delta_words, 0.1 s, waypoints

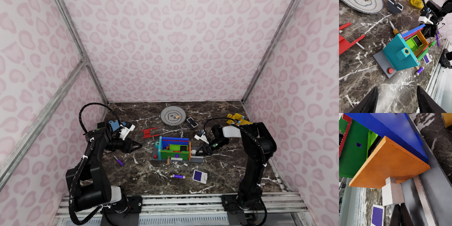R 165 836 398, -83 48 -27, 20 72 66, 0. L -176 707 390, 78 57 26, 60 -55 -57, 57. Camera 874, 0 75 66, 100 0 0

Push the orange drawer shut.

R left 7 up 15 away 8 tipaway 4 cw 1 tipleft 2 L down 1 cw 1 open 1
